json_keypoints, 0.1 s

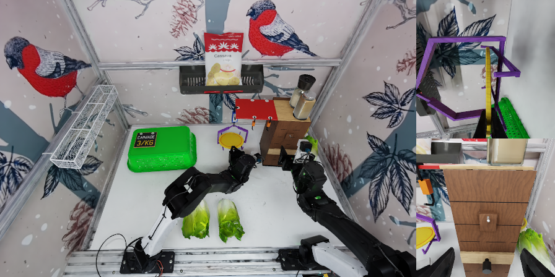R 352 -281 252, 99 -9 -7, -9 -100 0, 79. L 454 -59 133, 98 7 -16, -16 -1 -99, 5. Camera -130 67 884, 66 0 -75, -2 -100 -1
{"right": {"points": [233.2, -271.0, 259.9, 356.7, -232.4, 251.7, 348.1, -330.6, 252.0]}, "left": {"points": [336.3, -68.1, 152.4, 452.5, -59.4, 121.0, 456.4, -59.2, 145.4]}}

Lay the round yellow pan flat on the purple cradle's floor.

{"right": {"points": [233.2, -271.0, 259.8, 356.7, -232.8, 251.5, 348.2, -330.2, 251.9]}, "left": {"points": [337.2, -66.9, 144.7, 453.8, -61.3, 115.2, 457.1, -61.1, 134.9]}}
